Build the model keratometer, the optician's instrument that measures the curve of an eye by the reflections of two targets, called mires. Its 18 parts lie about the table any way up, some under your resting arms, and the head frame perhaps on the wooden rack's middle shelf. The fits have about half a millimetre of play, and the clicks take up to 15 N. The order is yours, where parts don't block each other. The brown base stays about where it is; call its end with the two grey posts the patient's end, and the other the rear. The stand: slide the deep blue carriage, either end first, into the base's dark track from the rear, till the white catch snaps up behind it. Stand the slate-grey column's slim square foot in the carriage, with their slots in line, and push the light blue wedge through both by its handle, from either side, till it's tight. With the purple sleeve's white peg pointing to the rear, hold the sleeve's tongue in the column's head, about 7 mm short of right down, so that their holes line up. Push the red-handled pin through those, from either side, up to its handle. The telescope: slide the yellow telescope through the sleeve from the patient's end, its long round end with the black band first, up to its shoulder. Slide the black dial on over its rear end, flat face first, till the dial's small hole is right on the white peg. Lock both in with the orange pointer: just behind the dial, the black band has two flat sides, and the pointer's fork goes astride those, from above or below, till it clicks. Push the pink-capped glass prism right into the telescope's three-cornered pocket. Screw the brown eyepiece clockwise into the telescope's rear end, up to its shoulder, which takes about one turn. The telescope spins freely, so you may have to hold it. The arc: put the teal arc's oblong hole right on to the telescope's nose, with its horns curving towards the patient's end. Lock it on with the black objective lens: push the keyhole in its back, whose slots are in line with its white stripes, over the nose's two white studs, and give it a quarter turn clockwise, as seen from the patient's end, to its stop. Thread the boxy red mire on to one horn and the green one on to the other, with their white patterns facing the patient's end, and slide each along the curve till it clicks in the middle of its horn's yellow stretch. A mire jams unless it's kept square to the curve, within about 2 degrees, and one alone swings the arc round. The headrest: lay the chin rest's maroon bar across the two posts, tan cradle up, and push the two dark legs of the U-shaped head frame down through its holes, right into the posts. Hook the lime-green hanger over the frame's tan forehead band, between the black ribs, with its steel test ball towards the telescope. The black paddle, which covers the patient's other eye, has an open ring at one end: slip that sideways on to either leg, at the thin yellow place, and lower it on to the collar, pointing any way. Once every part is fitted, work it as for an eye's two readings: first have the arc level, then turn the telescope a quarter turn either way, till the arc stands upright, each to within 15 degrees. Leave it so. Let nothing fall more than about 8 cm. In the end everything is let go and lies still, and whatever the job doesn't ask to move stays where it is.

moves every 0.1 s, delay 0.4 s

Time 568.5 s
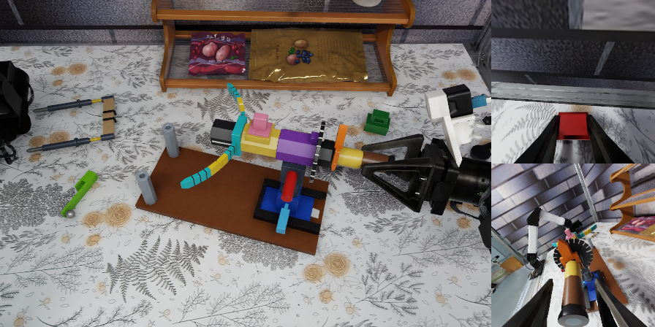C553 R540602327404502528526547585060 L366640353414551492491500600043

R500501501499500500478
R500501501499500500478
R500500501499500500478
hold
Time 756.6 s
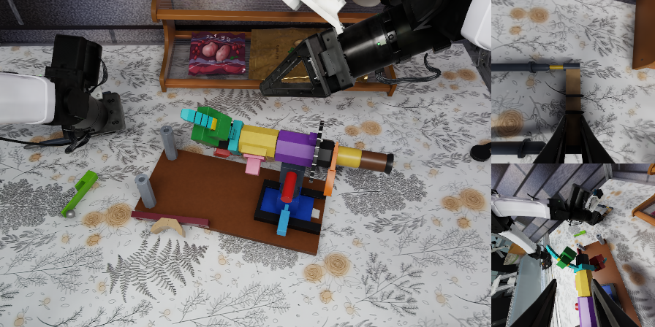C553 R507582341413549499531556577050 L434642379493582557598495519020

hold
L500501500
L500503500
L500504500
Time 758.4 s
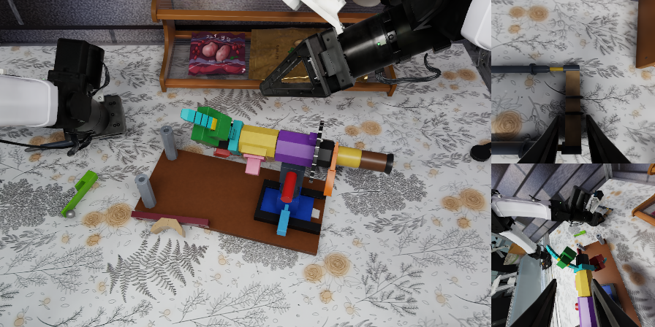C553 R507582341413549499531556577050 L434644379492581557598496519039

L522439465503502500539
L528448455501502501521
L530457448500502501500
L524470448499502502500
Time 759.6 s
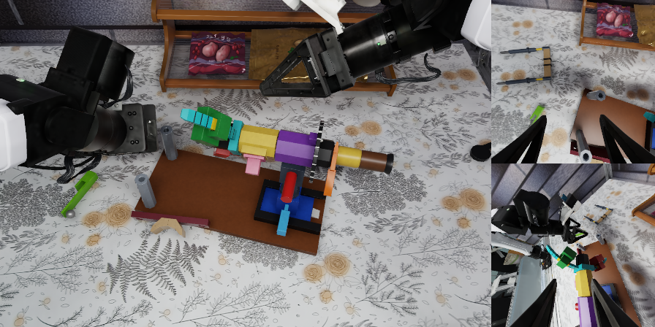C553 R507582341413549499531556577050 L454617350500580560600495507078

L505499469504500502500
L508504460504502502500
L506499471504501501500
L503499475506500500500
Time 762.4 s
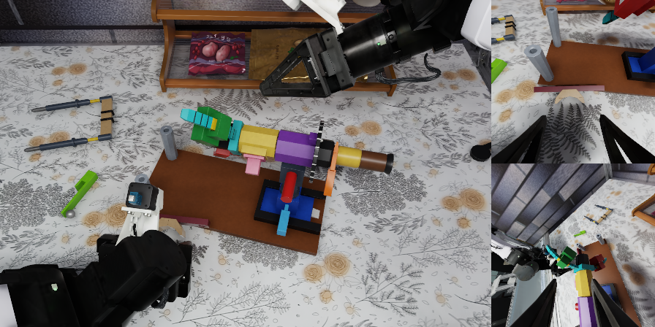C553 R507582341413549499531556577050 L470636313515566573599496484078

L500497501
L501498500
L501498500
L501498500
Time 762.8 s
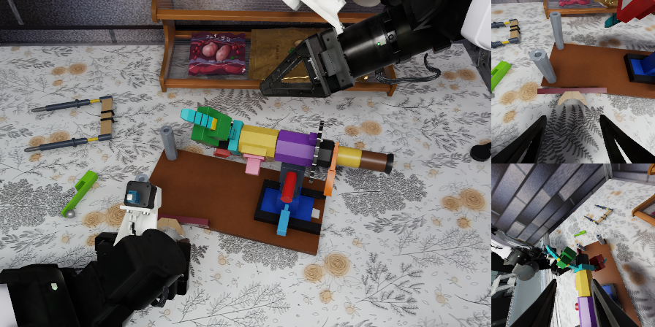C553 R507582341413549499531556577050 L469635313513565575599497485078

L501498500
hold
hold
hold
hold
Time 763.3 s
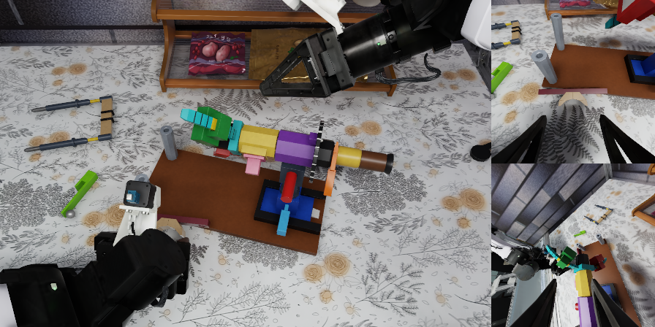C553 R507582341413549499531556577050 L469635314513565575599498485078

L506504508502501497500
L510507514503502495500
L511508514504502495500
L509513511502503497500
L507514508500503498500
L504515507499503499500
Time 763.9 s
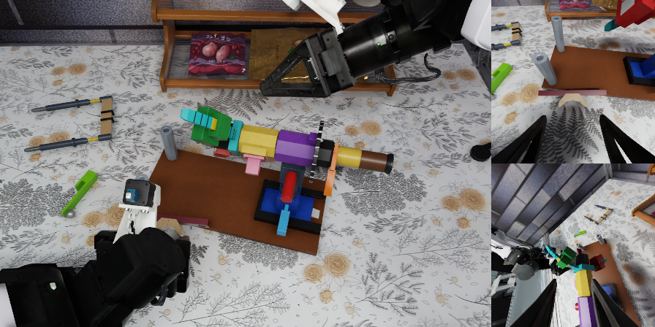C553 R507582341413549499531556577050 L469634315513564576599496486078

L503515504499503499500
L502514503499503499500
L501514502498502500500
L500514502497502500500
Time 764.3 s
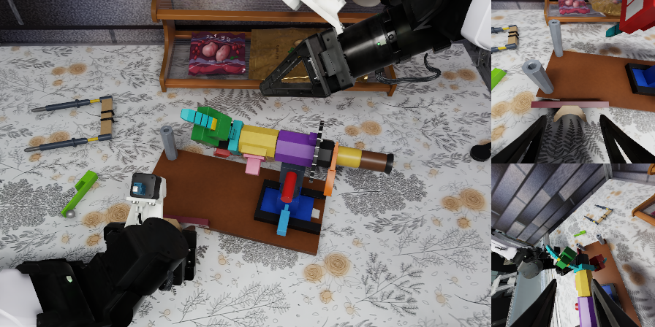C553 R507582341413549499531556577050 L471637319514561578599495486078

L500514501497502501500
L501513501497502500500
L502510499498502500500
L503507498
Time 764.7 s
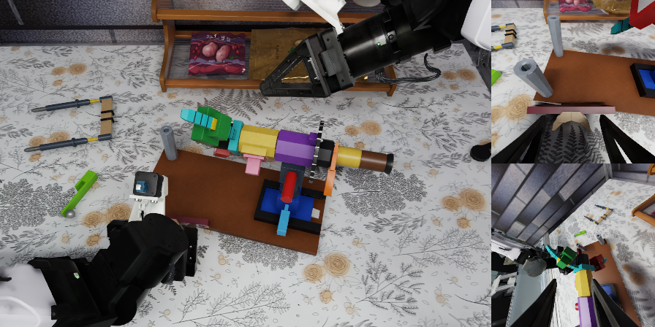C553 R507582341413549499531556577050 L470639322514561578599496486078

L503506498
L503506498
L503506498
L502505497
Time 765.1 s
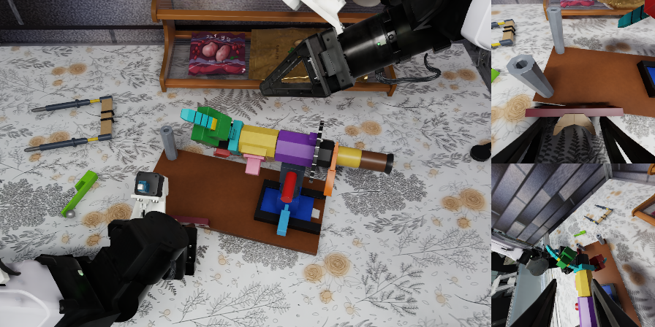C553 R507582341413549499531556577050 L470641322513562577599497487078

L501504497499501500460
L499504497499501500460
L499504498499501501460
L498504498499500501460
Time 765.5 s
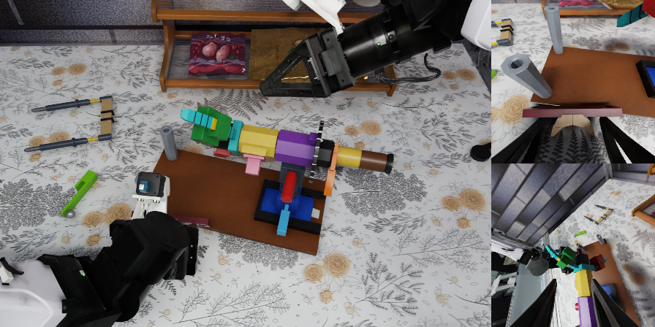C553 R507582341413549499531556577050 L470641323514562577599496486078

L499504498498500501460
L499504498498500501460
L498504498
L499503498
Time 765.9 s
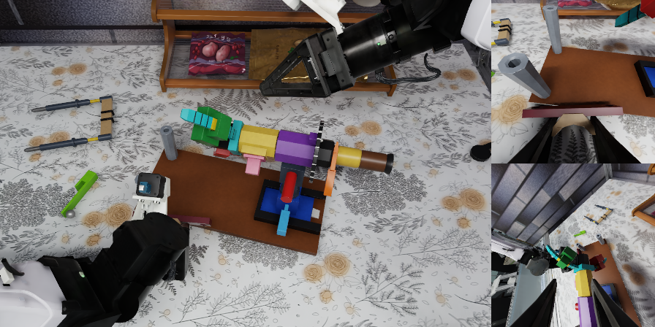C553 R507582341413549499531556577050 L471641322514562577599495485051

L499503498
L499503498
L498503498
L498503498
L498503498
L498502499
L499502499
L499502499
L499502499
L499502499
L499502499
L499502499
L499502499
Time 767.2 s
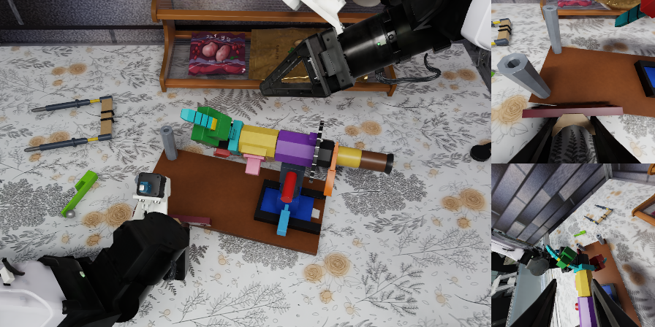C553 R507582341413549499531556577050 L471642323514562577599495485051

L499502499
L499502499
L499502499
L498496497
L498490494
L496484492
L497477492
L500471495
L504464499505500496490
L507461503506499495490
L508461506506499494490
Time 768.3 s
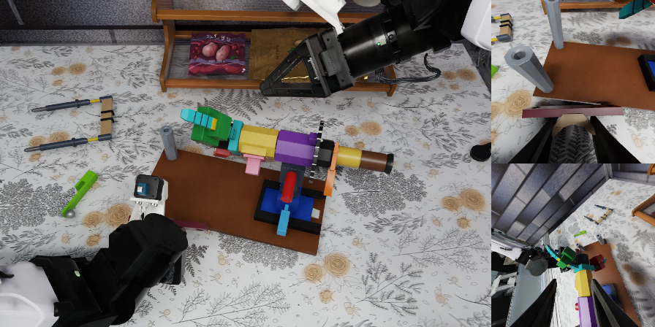C553 R507582341413549499531556577050 L469642320512566574599498485051

L508464507504499495490
L507467507502499495490
L507468508500498495490
L508468509500498494490
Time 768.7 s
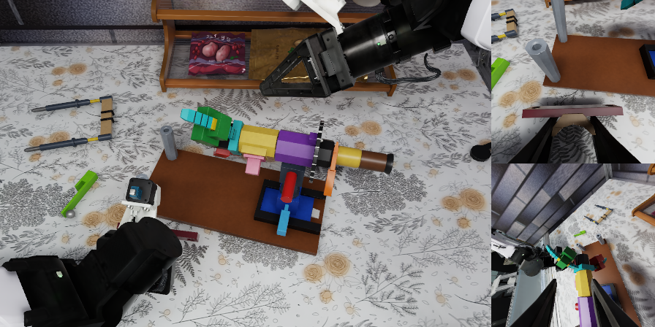C553 R507582341413549499531556577050 L466639315510570571599501485051

L506468510499497494490
L506468509499497494490
L506466509498496493490
L506466509498496493490
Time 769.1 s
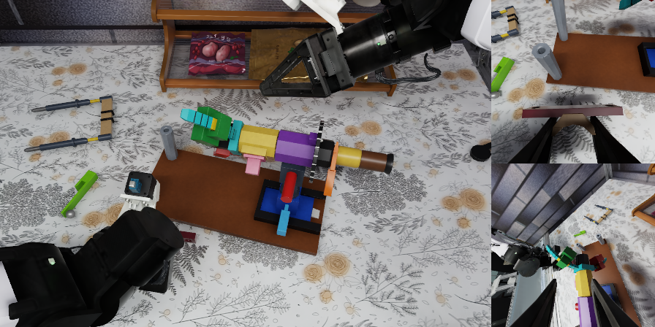C553 R507582341413549499531556577050 L466636314508575566599503485051

L505465510497495492490
L505465509497495492490
L504464508496495492490
L503463507495494492490
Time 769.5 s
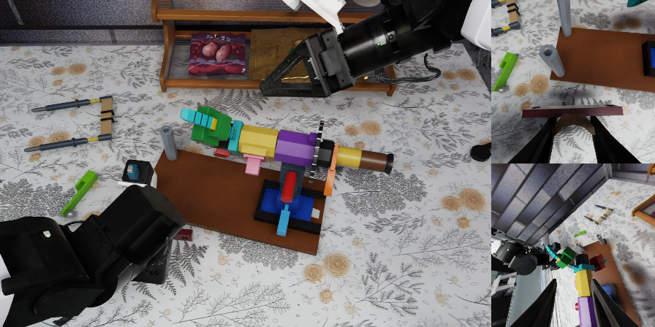C553 R507582341413549499531556577050 L465633313506581559599503487051

L502464506494494492490
L502465506494494493490
L501466504495494493490
L501467504496494493490
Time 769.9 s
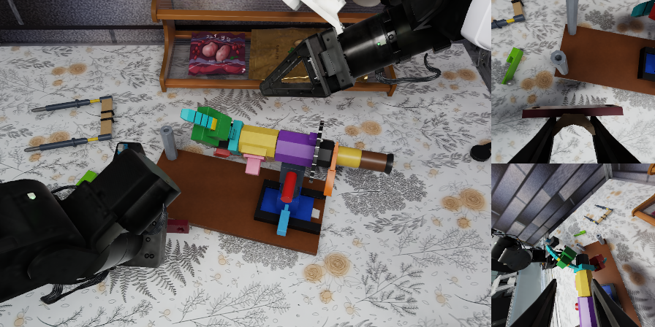C553 R507582341413549499531556577050 L464626313505587549600498494051

L501467504497494492490
L501467505497494492490
L501466505497494492490
L501466505498494492490
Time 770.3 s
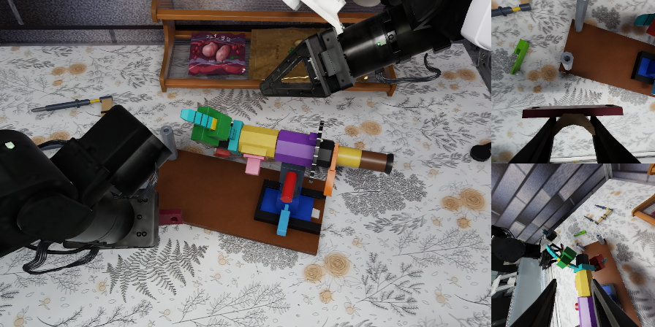C553 R507582341413549499531556577050 L463620312504592539600495501051

L501466504498494492490
L500467504498494492490
L500467504498493492490
L500467503498493491490
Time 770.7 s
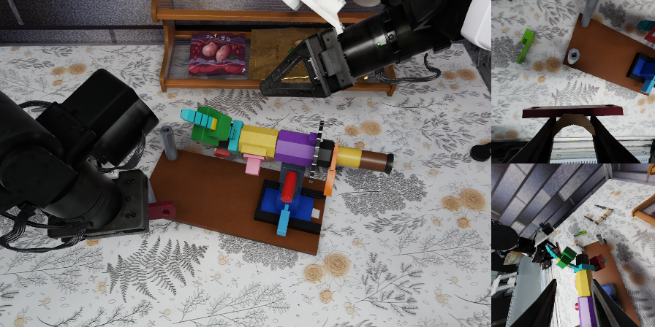C553 R507582341413549499531556577050 L461613310506596528599491510051

L500466502498493491490
L500466502498493491490
L502473504500495493490
L503481506503498494490
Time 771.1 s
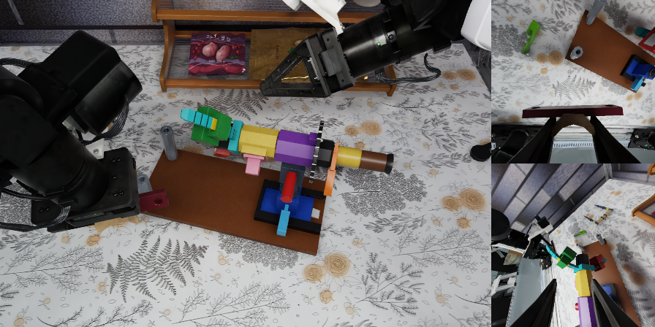C553 R507582341413549499531556577050 L460606309508598519597488519051

L503487507505500496490
L503488510507500496490
L504488512509500496490
L504488513510500496490
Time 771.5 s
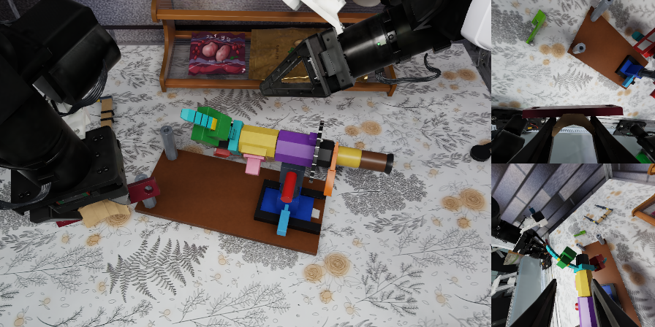C553 R507582341413549499531556577050 L459600308512599512595486527051

L504488513510500496490
L503488511508500497490
L502490508507500498490
L501495505504500499490
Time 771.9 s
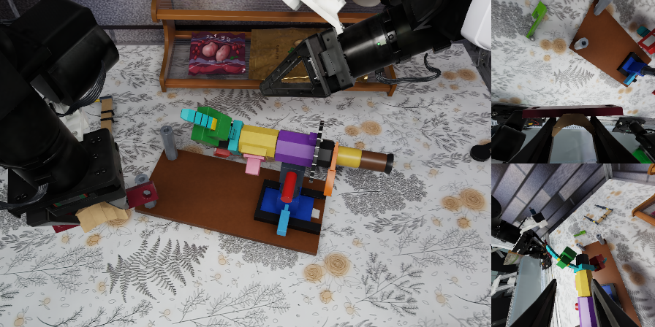C553 R507582341413549499531556577050 L459600306512599508595486528051

L499500502
L498502501
L498502500
L498502499
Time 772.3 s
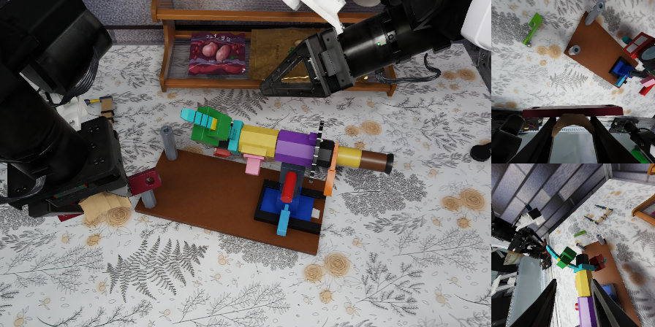C553 R507582341413549499531556577050 L460597309516598515594481527051

L499502499
L499502499
L499502499
L499502499
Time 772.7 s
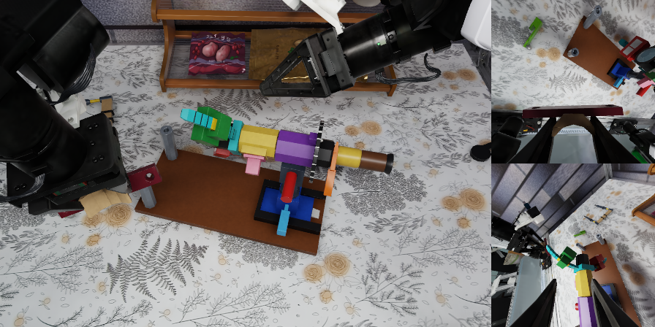C553 R507582341413549499531556577050 L460596309516597516594480527051

L499502498
L500502498
L498495496496498498490
L497487494492495496490
L498478493489491493490
L501473491486490491490
L504473491485489489490
L506475491483488487490
L512474501486487483490
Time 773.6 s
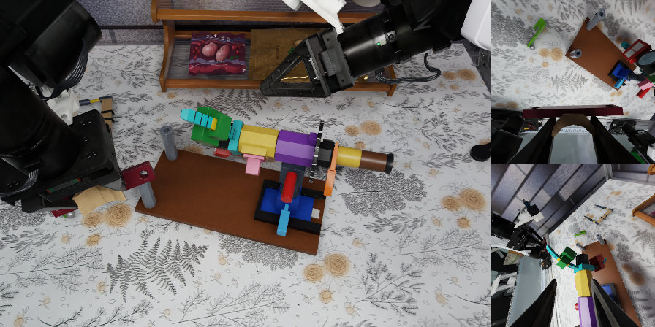C553 R507582341413549499531556577050 L458595310515598516593481530051

L517473511488486480490
L520475520489485478490
L521477525489485477490
L519484528486486477490
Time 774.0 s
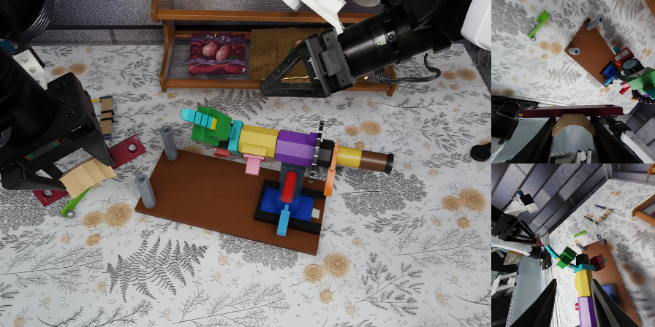C553 R507582341413549499531556577050 L458586311524597509587475543051

L518488529484486477490
L517496529482487478490
L516502527480488478490
L514508524478488479490
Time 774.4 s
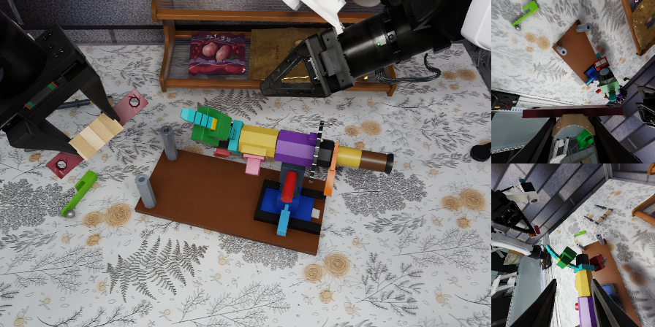C553 R507582341413549499531556577050 L460579318538592508575464556051

L512511524477489480490
L511516521476489481490
L510518519476489482490
L508522514475489483490
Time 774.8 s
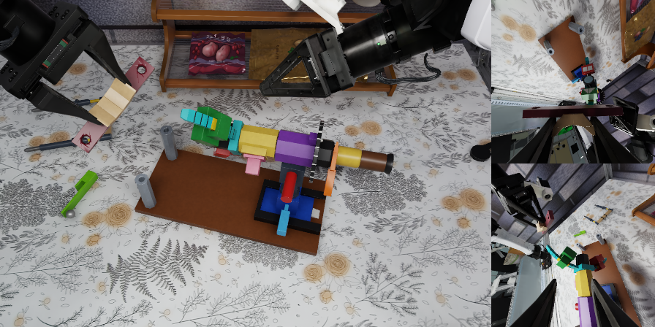C553 R507582341413549499531556577050 L462580331554584502557462573051

L508525512474490484490
L507531509472490485490
L507536507471490486490
L507538507475491487490
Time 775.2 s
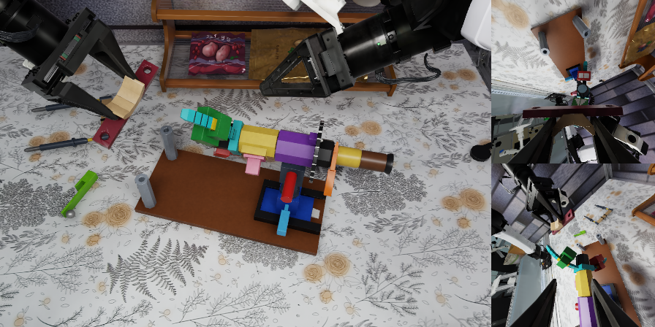C553 R507582341413549499531556577050 L463587339564577494545470584051

L508534508482492488490
L508528510488494489490
L508522510491494490490
L508519508493495492490
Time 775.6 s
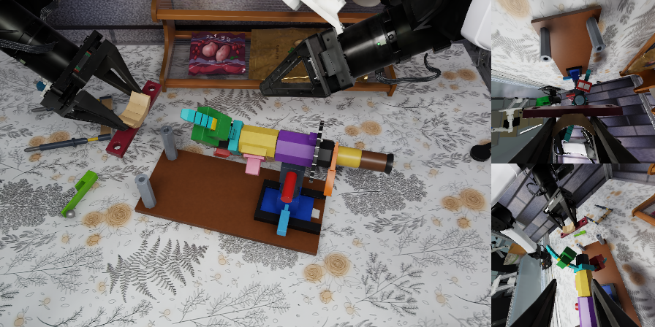C553 R507582341413549499531556577050 L462599344572567483533488594051

L507517504493496493490
L507514501494497494490
L507512501494497494490
L507511500493497494490
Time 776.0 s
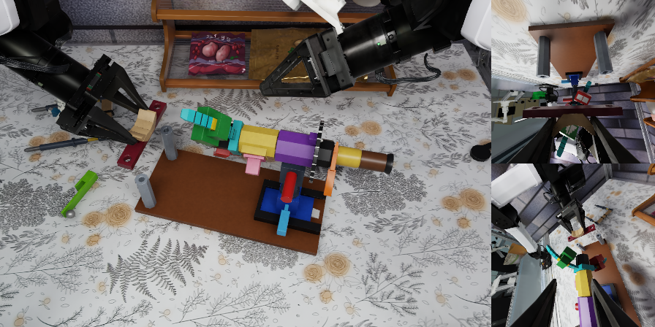C553 R507582341413549499531556577050 L462608346576562480529495595051

L507510500493497494490
L506511499493497494490
L506511498493497494490
L506508498493497494490
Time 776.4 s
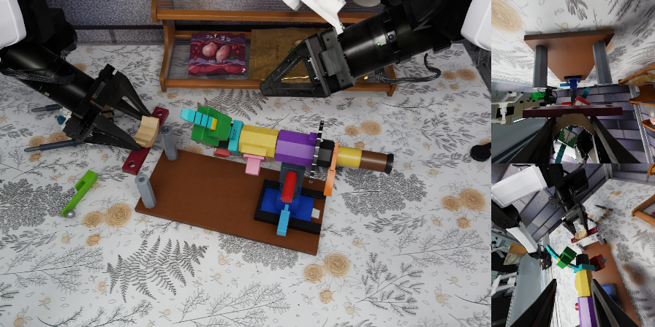C553 R507582341413549499531556577050 L462613347577561480528495596051

L506505498493497494490
L506502498493497495490
L506501498493497495490
L506501497492497495490
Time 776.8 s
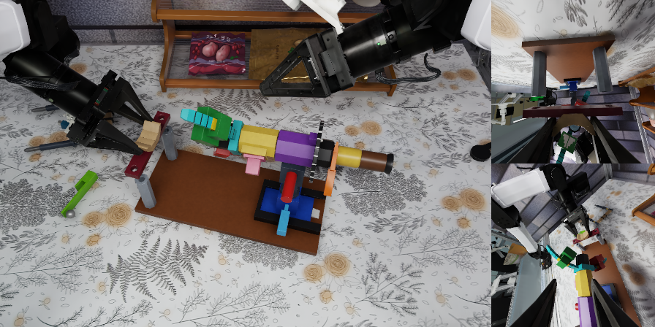C553 R507582341413549499531556577050 L463616347577560481528494596051

L506501497492497495490
L505501497493498495490
L504500497495499496490
L502498496496499498490
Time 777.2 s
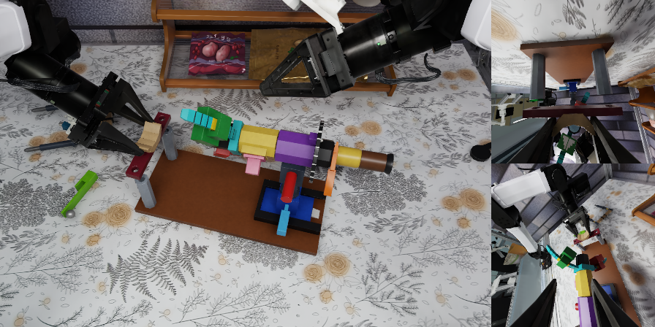C553 R507582341413549499531556577050 L463617348577560481528494596051

L501498497
L500498497
L500498498
hold
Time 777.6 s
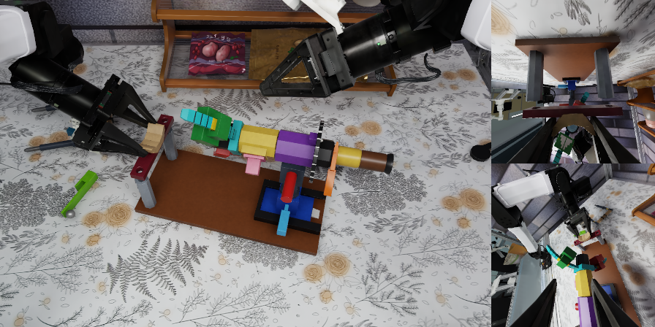C553 R507582341413549499531556577050 L464618348580556480526497596051

hold
hold
hold
hold
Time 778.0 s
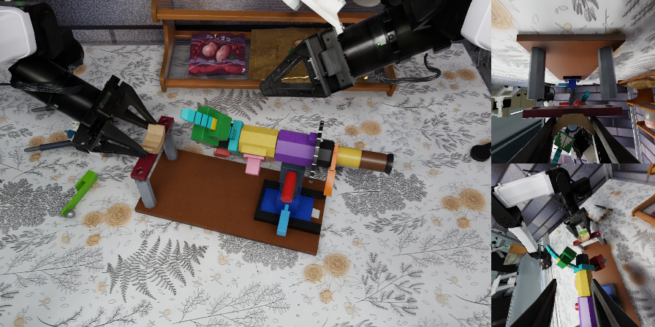C553 R507582341413549499531556577050 L464618347581555479525500597051

hold
L499503501
L498506501501501502490
L498509501502501502490
L497511502502501503490
L496512503503501503490
L497511504503501503490
L497512503503501503490
L497511503502501503490
L497509504502501503490
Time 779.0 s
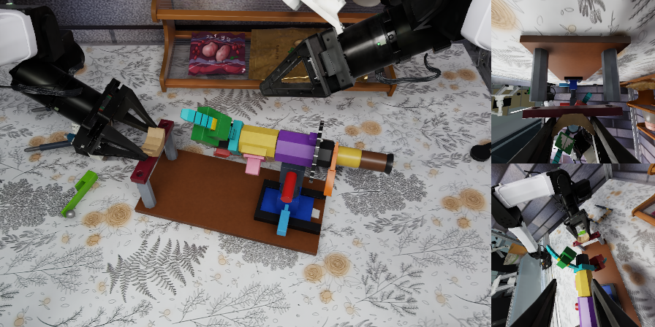C553 R507582341413549499531556577050 L464619346581555478525501597051

L497508504503501503490
L497508504503501503490
L497508504503501503490
L498506504502501502490
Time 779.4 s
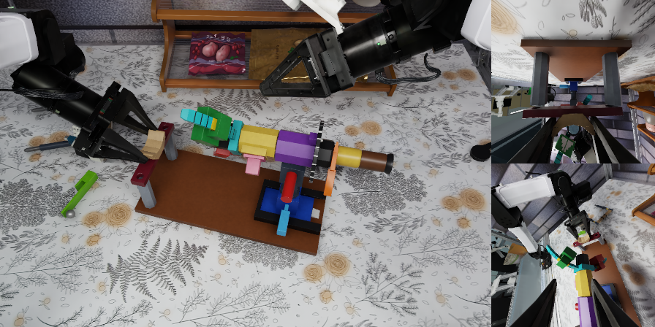C553 R507582341413549499531556577050 L464620346581555478525501597051

L499505503
L499505502
L499504502
L499504502
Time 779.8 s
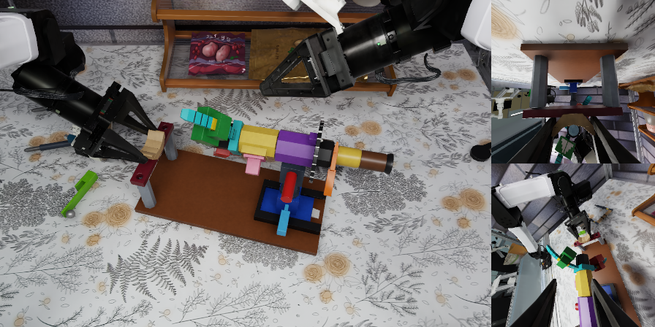C553 R507582341413549499531556577050 L464620346580556479526500597051

L499504501
L499504501
L499504501
L499503501
L499503501
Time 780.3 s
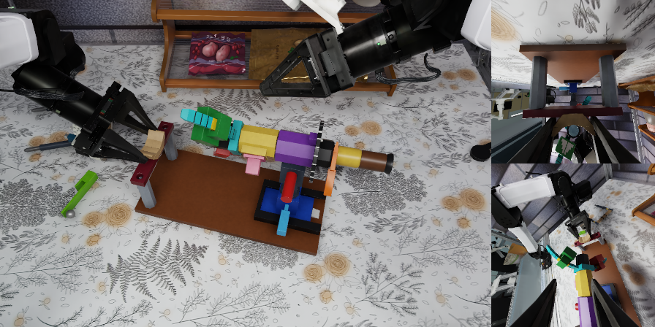C553 R507582341413549499531556577050 L464621347580557479526499596051

L499503500
L499503500
L499503500
L499503500
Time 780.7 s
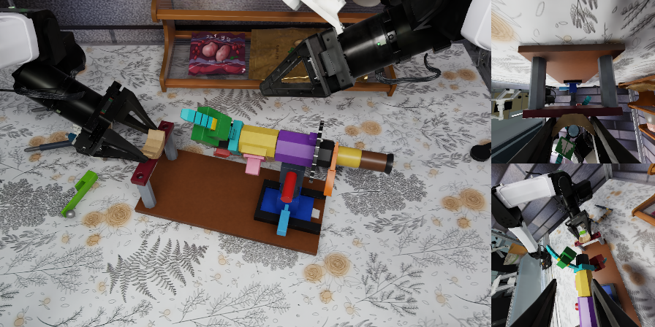C553 R507582341413549499531556577050 L464621347580557479526499596051

L499503500
L499503500
L499502500
L499502500
L499503500
L499503500
L499502500
L499503500
L499502500
L499502500
L499502500
hold
L499502500499500501514
L499502500499500501510
L499501500500500501509
L499501498
L499501498
L499501498
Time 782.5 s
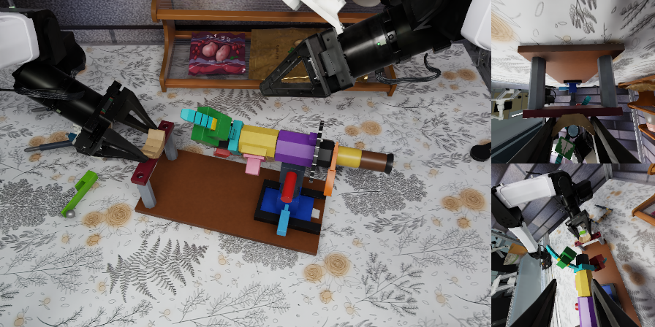C553 R507582341413549499531556577050 L464621347580556479526499597056

L499501498
L499501498
L499499498501501501509
L499496498501501501509
L498496498501501501506
L497495498
L497495498
L496494498
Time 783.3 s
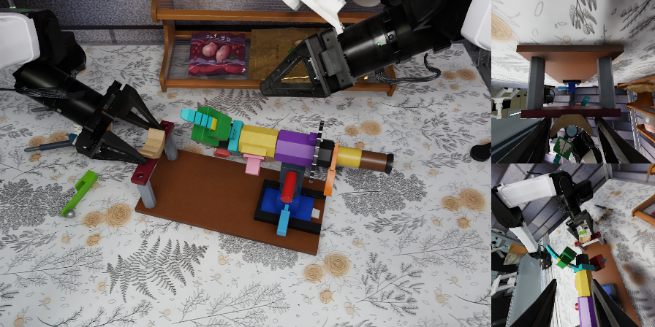C553 R507582341413549499531556577050 L464621348580556479525500597066

L495493499
L494492499
L493491499
L493490500
L492488501
L493486501
L493482502
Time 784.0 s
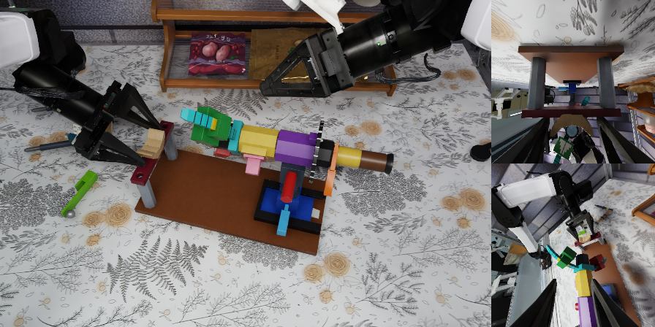C553 R507582341413549499531556577050 L463621347579557479526500597069

L495475501499499495500
L494466502500500494500
L493460501502500494500
L494460499507503496480
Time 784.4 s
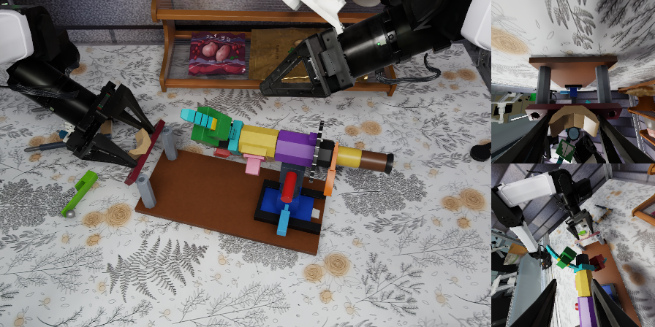C553 R507582341413549499531556577050 L459623348576562479527500596069

L496463495510506499480
L498468495514508501489
L499468496518510502500
L502466497516507500500
